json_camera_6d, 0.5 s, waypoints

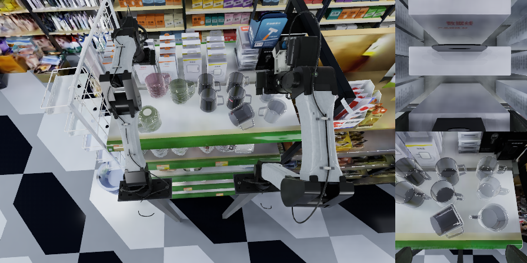R 245 -161 682, -4 -20 98, 100 -6 2, 92. L -255 -320 961, -1 5 100, 100 -5 2, 91. Camera 827, -1 -47 -88
{"right": {"position": [0.245, -0.161, 0.682], "rotation": [-0.052, -0.977, -0.206, 0.998, -0.058, 0.024], "gripper": 0.092}, "left": {"position": [-0.255, -0.320, 0.961], "rotation": [-0.052, -0.997, 0.049, 0.999, -0.052, 0.015], "gripper": 0.091}}

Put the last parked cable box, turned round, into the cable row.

{"right": {"position": [0.245, -0.161, 0.682], "rotation": [-0.053, -0.977, -0.208, 0.998, -0.059, 0.025], "gripper": 0.092}, "left": {"position": [-0.262, -0.339, 0.836], "rotation": [-0.048, -0.981, -0.187, 0.999, -0.052, 0.016], "gripper": 0.092}}
